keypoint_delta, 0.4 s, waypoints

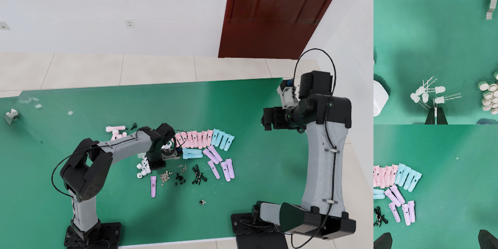R 300 585 375, -4 89 45, 100 2 5, 92. L -128 886 337, -1 100 -2, 29 -1 -96, 4. Camera 900, 0 85 52, 100 0 0

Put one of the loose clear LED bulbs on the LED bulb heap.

R500500500500500500500500500 L499497503501500507503499498
